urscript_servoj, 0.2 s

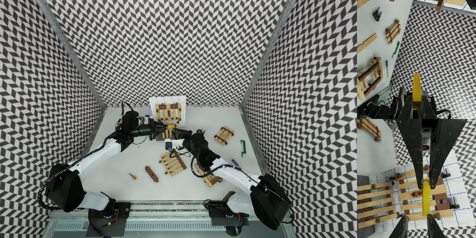R joints 40 73 40 25 0 -71, 323 -34 253, 77 63 -14, 31 -17 94, 21. L joints -26 84 63 0 39 -86, 338 15 270, 35 -89 -30, 30 -20 94, 9. Camera -113 -59 887, 63 1 -77, 0 -100 -1
servoj([0.7023, 1.2714, 0.7006, 0.4366, 0.0071, -1.2310]) # right
rq_move(196) # right
servoj([-0.4573, 1.4726, 1.0940, -0.0048, 0.6862, -1.5051]) # left
rq_move(231) # left

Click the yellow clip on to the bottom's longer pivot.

servoj([0.7023, 1.2239, 0.6899, 0.4253, 0.0068, -1.2289]) # right
servoj([-0.4485, 1.4709, 1.0938, -0.0064, 0.6856, -1.5054]) # left
rq_move(255) # left
